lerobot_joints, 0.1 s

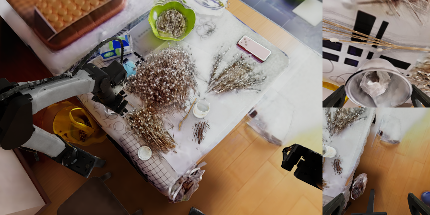R joints -14 78 99 -83 -5 -11, 280 -361 311, 47 -2 -88, -3 -100 1, 93. L joints -13 94 56 -54 0 -11, 257 253 42, -3 1 -100, -4 -100 -1, 93. Camera 95 -54 786, 31 15 -94, 43 -90 0
{"right_j1.pos": -13.8, "right_j2.pos": 77.6, "right_j3.pos": 98.5, "right_j4.pos": -83.1, "right_j5.pos": -5.3, "right_j6.pos": -10.7, "right_grip.pos": 100, "left_j1.pos": -12.8, "left_j2.pos": 94.2, "left_j3.pos": 56.4, "left_j4.pos": -53.7, "left_j5.pos": -0.3, "left_j6.pos": -10.5, "left_grip.pos": 100}

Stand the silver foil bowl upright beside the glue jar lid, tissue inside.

{"right_j1.pos": -13.8, "right_j2.pos": 77.6, "right_j3.pos": 98.5, "right_j4.pos": -83.1, "right_j5.pos": -5.3, "right_j6.pos": -10.7, "right_grip.pos": 100, "left_j1.pos": -12.8, "left_j2.pos": 94.3, "left_j3.pos": 55.9, "left_j4.pos": -52.3, "left_j5.pos": -0.3, "left_j6.pos": -10.5, "left_grip.pos": 100}
